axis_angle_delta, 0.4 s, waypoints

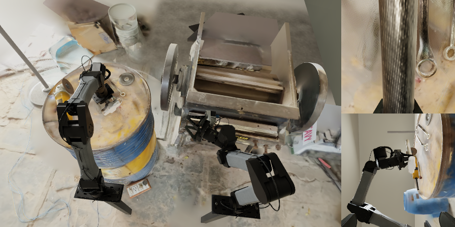R 299 -64 190, 45 89 -2, 0 -2 -100, 92. L 441 378 99, 22 10 -97, 71 -70 9, 27. Camera -148 -12 988, 52 3 -85, 10 -99 2

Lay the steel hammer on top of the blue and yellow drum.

right position: 0.0 0.0 -0.1; rotation: 0.75 0.16 0.64 0.3; gripper: 9.2
left position: -0.8 1.1 -5.4; rotation: 0.16 0.71 0.69 8.5; gripper: 0.0
